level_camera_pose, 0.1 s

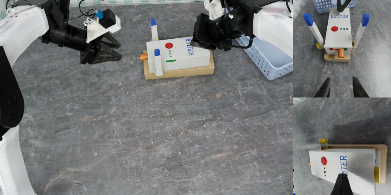R 76 598 485, -50 79 34, 84 54 0, 0. L -137 591 463, 78 62 6, 8 0 -100, 35. Camera 713, -8 88 47, 100 9 0
R519649371450579534584554500000 L466648366578562506508500400035

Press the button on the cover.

R519646372448577537583555503000 L466648366578562506508500400036
